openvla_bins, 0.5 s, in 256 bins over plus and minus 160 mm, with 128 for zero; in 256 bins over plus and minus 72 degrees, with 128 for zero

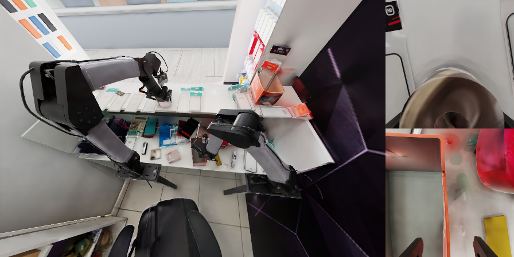R 89 161 763, 3 13 99, 100 -10 -2, 57. L -171 -169 627, 14 24 96, 96 20 -19, 84. Camera 803, -5 -54 -84

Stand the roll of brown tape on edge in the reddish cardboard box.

139 103 39 111 107 137 190 165 176 60 152 161 154 119
